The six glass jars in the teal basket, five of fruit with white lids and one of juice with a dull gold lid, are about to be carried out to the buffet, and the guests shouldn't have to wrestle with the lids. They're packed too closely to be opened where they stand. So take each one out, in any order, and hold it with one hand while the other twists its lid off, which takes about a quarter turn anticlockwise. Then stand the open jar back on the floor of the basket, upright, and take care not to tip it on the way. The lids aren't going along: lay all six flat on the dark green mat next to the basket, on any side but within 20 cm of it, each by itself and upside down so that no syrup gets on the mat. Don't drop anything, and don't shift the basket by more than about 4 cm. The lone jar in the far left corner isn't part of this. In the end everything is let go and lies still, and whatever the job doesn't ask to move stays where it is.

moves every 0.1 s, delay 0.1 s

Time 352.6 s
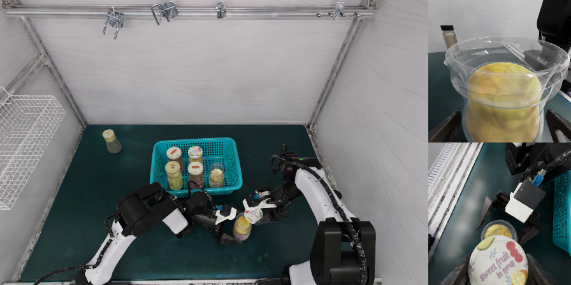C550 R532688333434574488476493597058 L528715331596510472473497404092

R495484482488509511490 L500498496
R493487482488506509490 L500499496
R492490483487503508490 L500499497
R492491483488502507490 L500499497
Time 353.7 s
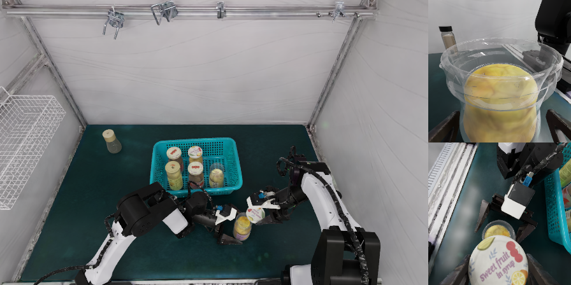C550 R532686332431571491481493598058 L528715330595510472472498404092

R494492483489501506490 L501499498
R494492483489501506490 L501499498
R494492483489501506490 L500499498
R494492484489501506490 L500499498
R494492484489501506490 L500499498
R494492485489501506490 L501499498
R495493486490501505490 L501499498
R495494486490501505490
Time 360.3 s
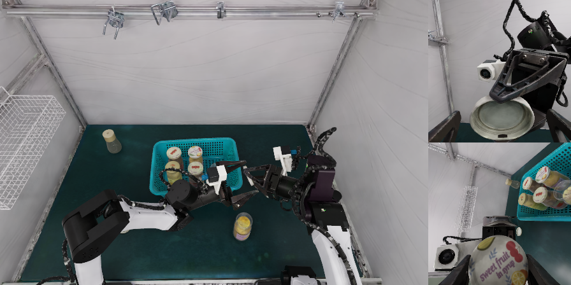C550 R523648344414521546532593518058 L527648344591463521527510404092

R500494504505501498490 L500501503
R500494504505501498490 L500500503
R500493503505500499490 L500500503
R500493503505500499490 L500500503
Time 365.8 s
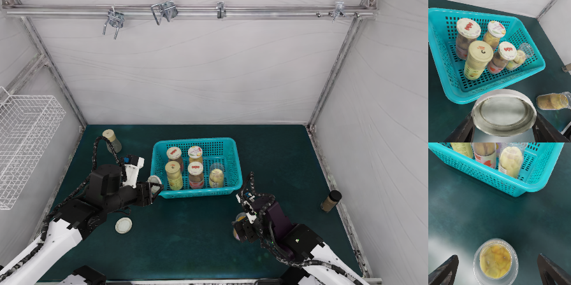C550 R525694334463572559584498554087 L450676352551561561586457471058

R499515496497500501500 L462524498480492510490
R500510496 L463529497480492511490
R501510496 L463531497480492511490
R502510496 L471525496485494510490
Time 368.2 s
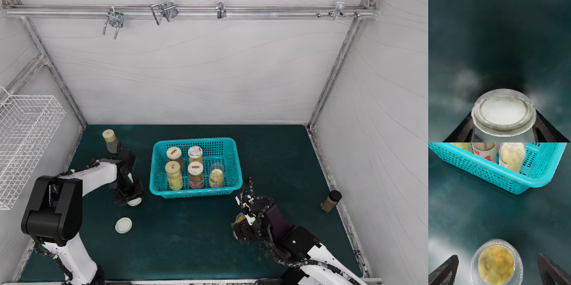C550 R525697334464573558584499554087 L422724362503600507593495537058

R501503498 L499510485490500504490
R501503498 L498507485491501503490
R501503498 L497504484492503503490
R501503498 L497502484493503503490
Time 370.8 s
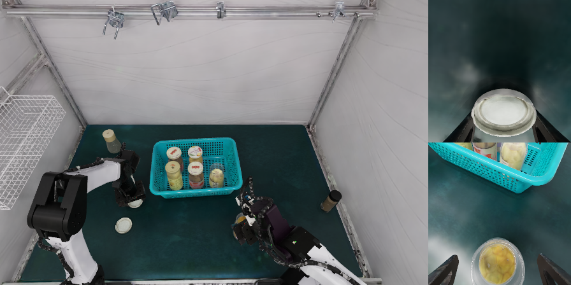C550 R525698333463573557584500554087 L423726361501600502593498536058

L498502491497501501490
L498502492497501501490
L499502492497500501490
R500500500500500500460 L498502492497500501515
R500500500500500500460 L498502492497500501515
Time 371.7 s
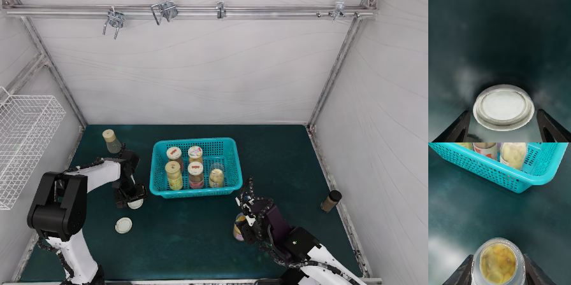C550 R525698333463573557584500554053 L422726360501600501593499536072

R497486504503501502490 L498501491497500501500
R494472509506501505490 L498499490497501502500
R494470509507501505490 L498499491497501501500
R494466509506501504490 L499494493499501501500
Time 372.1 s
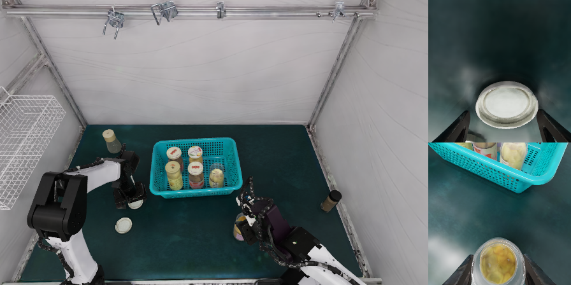C550 R525698333463574557584500554053 L422726359500600498593500536072

R494461509506501504490 L500488496501500500500
R494447510506501504490 L500483498503500500500
R493434511507500505490 L500478500504500500500
R493440511507500505490 L501479501504500500500
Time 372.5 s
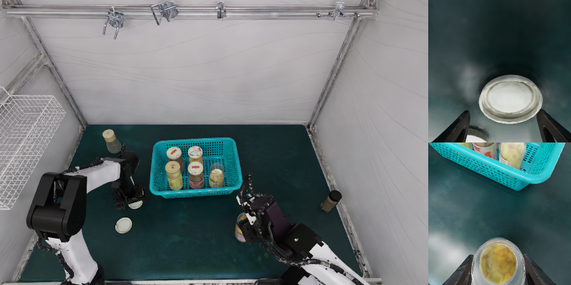C550 R525692332465576555584500554053 L422724358500600498593501536072

R492440512507500506490 L501481501503500500500
R492443513506499505490 L501482501
R491438514505499505490 L501481502503501500500
R490446514507499505490 L501482503504501500500
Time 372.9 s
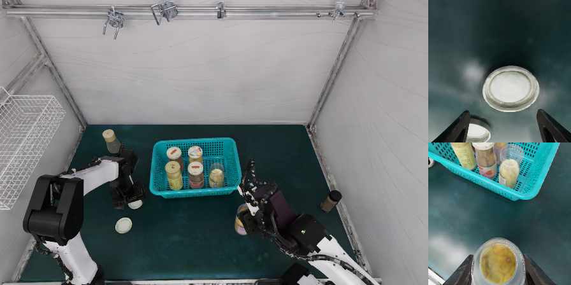C550 R524679334464575555585502553053 L422722357500600498594501535072

R490446517508498505490 L501481504504501500507
R491446519507499504490 L501480504504502500507
R489439525508499504490 L500478504504502500500
R489445522509498505490 L500480504505502500500
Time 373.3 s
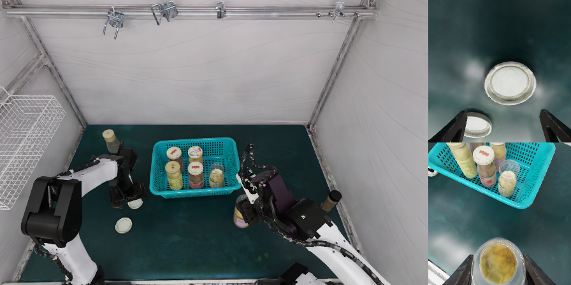C550 R522668340465576554586503552053 L422719357500600498594501535078

R488449527510498505490 L500479503505503500500
R488455531509498504490 L500478502506503500500
R485453539509498504490 L501476503506504500500
R485455534511498505490 L501478504506503500500
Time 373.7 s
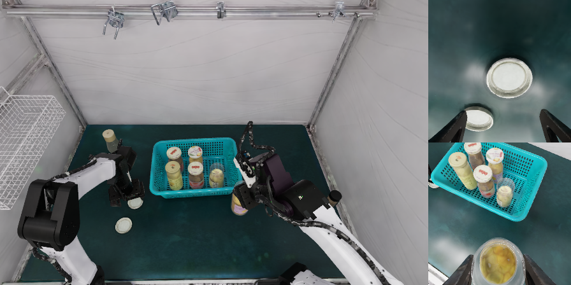C550 R520663347465577554586503551053 L422716357500600500594500533078

R484458537512498506490 L501478504506503500500
R483461541512498506490 L501478503506503501500
R481461550512498506490 L501476503506503501500
R482461545513498506490 L501477504506503500500
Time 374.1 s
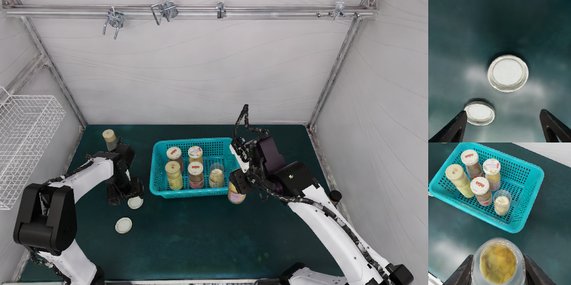C550 R518661356466578553586503550053 L422712357499600502595500530078

R480459546515498507490 L500477504507502500500
R480457547516498507490 L500478503507502500500
R478457554516498507490 L500476503507502501500
R481458549516498507490 L500478504506502500500
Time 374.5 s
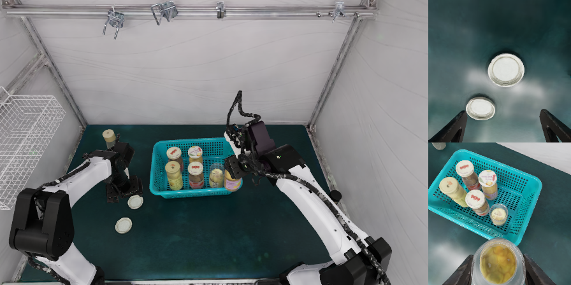C550 R513660369466577554587503550053 L422708357499600506596500529078

R482461549514498506490 L500477505507503500500
R482462549512498505490 L500476504508503500500
R482463550511499504490 L499475504508503501500
R483467550510499504490 L498473505509503501500
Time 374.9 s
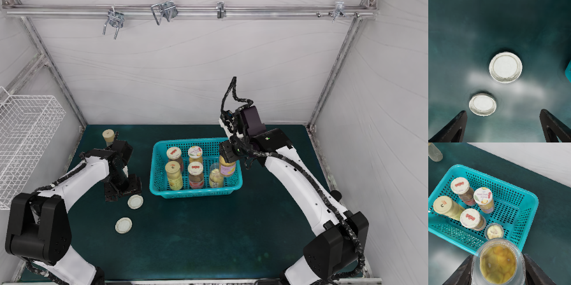C550 R509658383466576556587503549053 L421704357498600509596499527078

R484470548509499503490 L498473506509504501500
R486470545509499503490 L498474506509504501500
R485472546510499503490 L497473506510504501500
R485475545510498504490 L496473507510504501500
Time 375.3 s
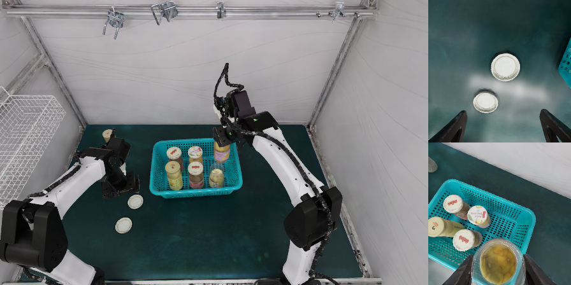C550 R506658395467576556588503548053 L421700357498599513597499524078

R487475538510498504490 L496476506510503500500
R489486535512499505490 L496475509511503500500
R491495531514501505490 L497475510512504501500
R491493527515501506490 L496477511511503501500
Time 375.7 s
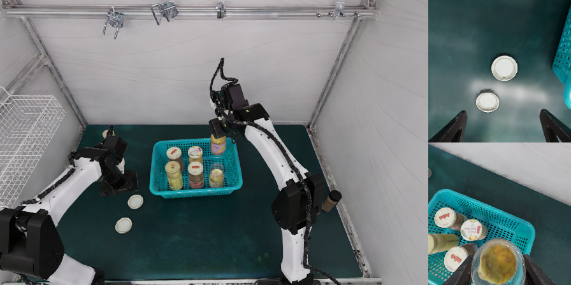C550 R503665404467576556588503547053 L421695358498598519598498519078

R492492522517502507490 L496474514514503501500
R494485518520503508490 L495471518516503500500
R494489516520503508490 L494470517517504500500
R494485515520502508490 L494471516516504500500
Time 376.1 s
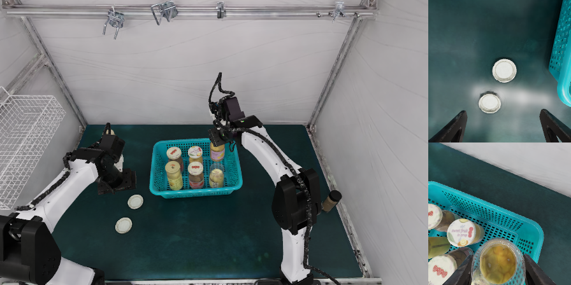C550 R504680404469578555589503546053 L420692359498597525599498517078

R491465518522501508490 L496476514514503500500
R489464521521501508490 L497479513512503500500
R489469521519501508490 L496480512512503500500
R490475519517501507490 L496480511512503500500
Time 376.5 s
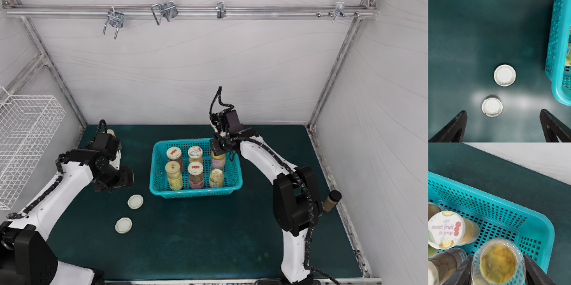C550 R504687405469576557589503545053 L419689360499595530599497513078

R491488516514500505490 L497480511513504500500
R490496517512500504490 L498481509513505499500
R490490518512500504490 L498485509511504499500
R490489519512500504490 L498485508511504499500
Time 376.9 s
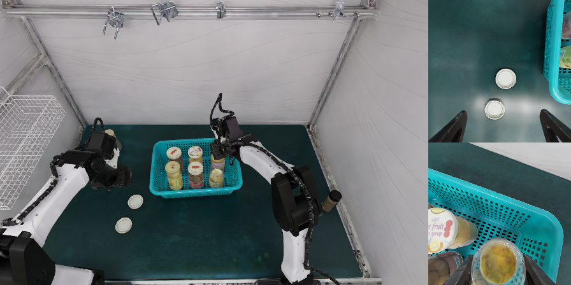C550 R504694405469576557590503544053 L417685361499593536600498510078

R490488518512500504490 L499484509511505498500
R491493514509500503490 L499482510513506498500
R493499511507500502490 L498479511514506498500
R496509506503500500490 L498478512515506499500
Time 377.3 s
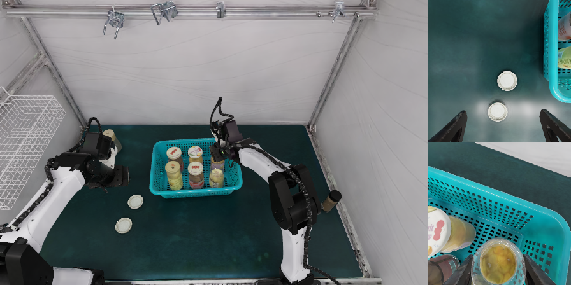C550 R504697406469575559590503544053 L416683361500591540600497506078

R499520500499500498490 L498477513515506499500
R499520499498500498519 L498478513515506499500
R499520498497500497519 L497478513515506499500
R500517497496500497515 L497477513516506500500
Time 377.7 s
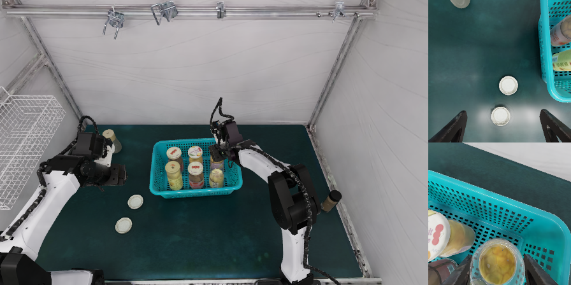C550 R503699406469574559590502544071 L415680362501588547600498501078

R499508498498500498500 L497476513516507500500
R500488498 L498476513516507500500
R499473497501500499500 L499476513515506499500
R499464498 L500479513514505499500
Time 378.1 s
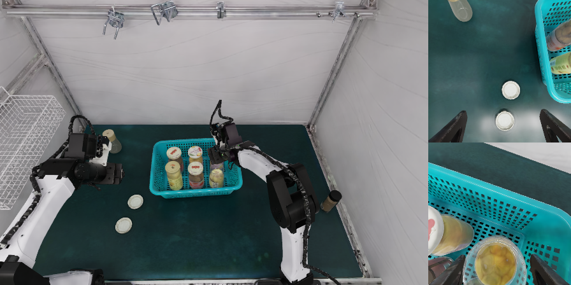C550 R504700405470576557590503544071 L413676363503585553600499497078

R501450495504500500500 L500479512514505499500
R504441489504500501500 L499479512514505499500
R506440486503500500500 L499479511513505499500
R501448476502496501513 L500478511513504500500
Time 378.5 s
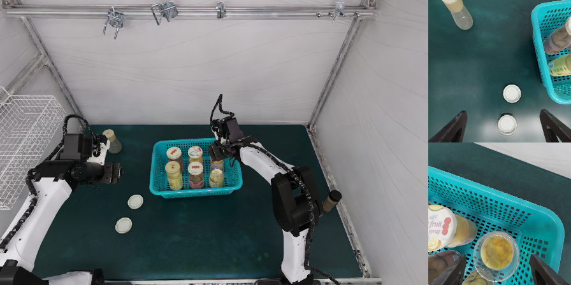C550 R505689403469575558590503544071 L412674364504582557600499494078

R495459466501492502513 L500478511514504500500
R495474467499492501507 L501479511513504499500
R485484464502488503500 L500480511513504499500
R475491463505485505500 L500480511512503499500
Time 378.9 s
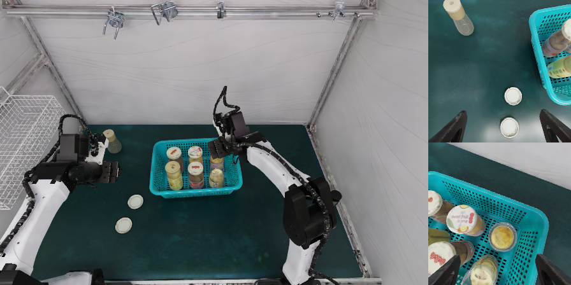C550 R505678396465573558588504548083 L412673365505580559600500491078

R473494465507484506500 L500481510512503499500
R469488467509483508500 L501481509511503499500
R469482469511484509500 L500481509511503499500
R469483467511484509500 L501482509511502499500
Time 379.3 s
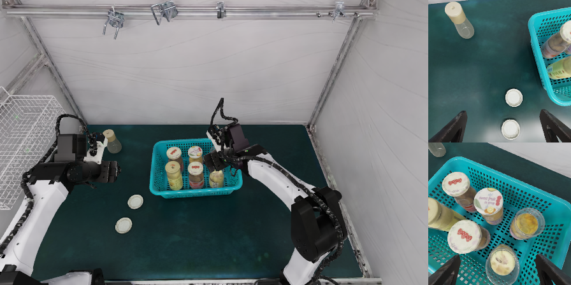C550 R498682384454571553580508559083 L411672365506579561600500490078

R469486464510483509500 L501482509511502499500
R470488463510483509500 L501481509511502499500
R471490463509484509500 L501482509511502499500
R471490462509484509500 L503483512510501499500
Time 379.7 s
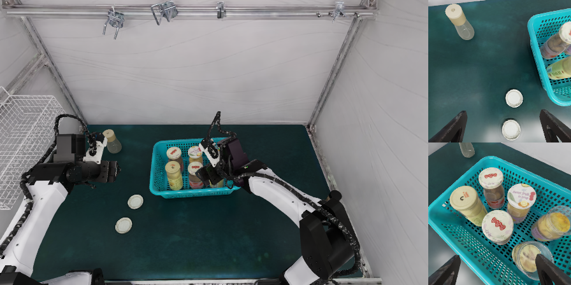C550 R491684371442565549570510570083 L411672365506579561599500490078

R470488462509484510500 L506484516509499500500
R471488463509484510500 L508484518509498500500
R471489462510483510500 L516485523509498500500
R470490462510482511500 L524483526509498500500
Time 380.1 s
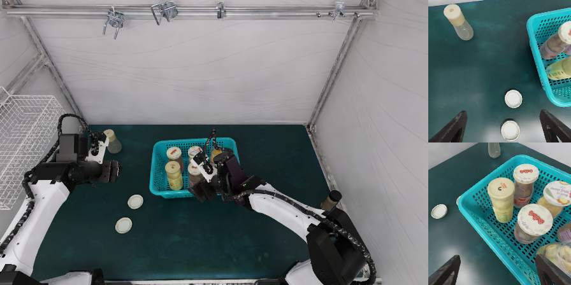C550 R484685358431559542559512580083 L413673366505580560599501490078

R471491464510483511500 L527480528510498500500
R472496468509483510500 L531480529510498499500
R473501471508482510500 L534482529510498499500
R474505473508482510500 L538484530509499498500
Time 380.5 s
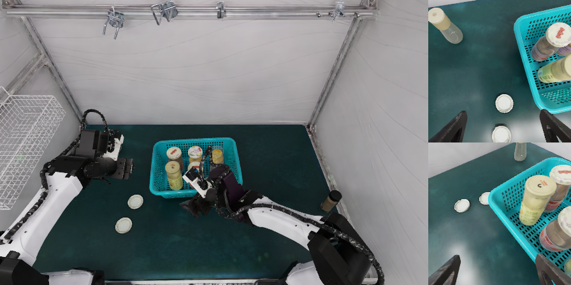C550 R477689347422553532545513588083 L425674371506580559599503486078

R475507474508481510500 L540486529507499498500
R475509474508481510500 L540487528506499498500
R476506476509481510500 L539488526506499499500
R477505478509480512500 L540491523505499499500
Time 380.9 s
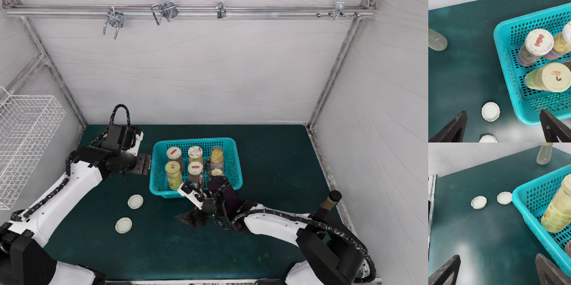C550 R472695340414547521530513594083 L438676376507582557598504482078

R478505480509480512500 L540493522503500499500
R480507480509480512500 L539494521502500499500
R482509482509480512500 L538494520502500499500
R484510484510480512500 L535494518
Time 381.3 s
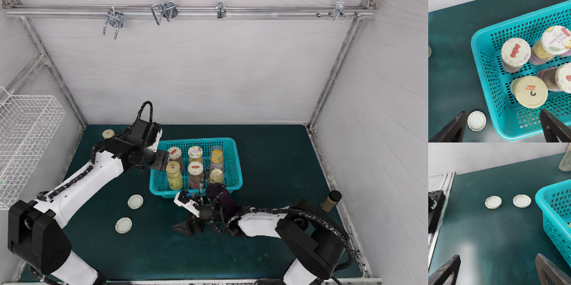C550 R468701335409540508514511598083 L452678381507583555598506479078

R486510486509481512500 L531493517503499499500
R485507489510481512500 L523488513508499495500
R484503494510483513500 L516484511513499493500
R485499498510485512500 L510482509515499491500
